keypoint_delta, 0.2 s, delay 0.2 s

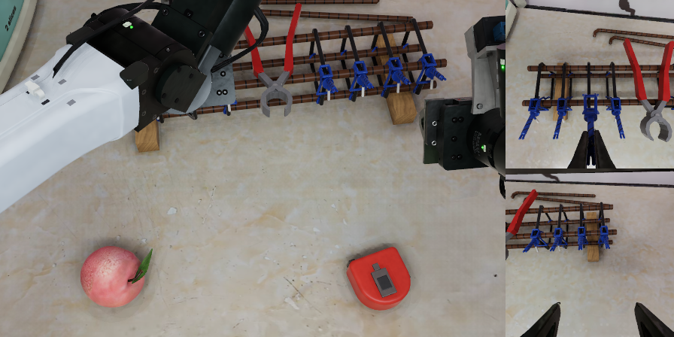R 231 539 349, -6 71 70, 100 -1 10, 76. L -81 540 409, -8 78 62, 99 0 12, 7. Camera 710, -1 88 47, 100 1 0

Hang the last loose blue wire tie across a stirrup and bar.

R500500500504500500496500500 L500532496488497503502496505
